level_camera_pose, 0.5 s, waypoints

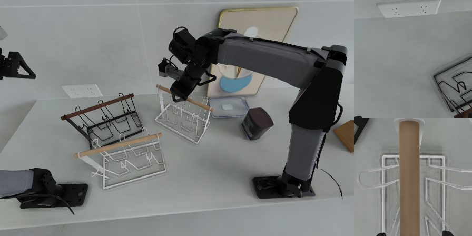R 8 398 406, -33 92 21, 51 -1 86, 49. L -473 257 342, -2 89 46, 100 1 4, 92. Camera 568, 0 81 59, 100 0 0
R502600352467592521551499586049 L382564336498589546600501504092

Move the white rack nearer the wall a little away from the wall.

R501600352467592521551499586048
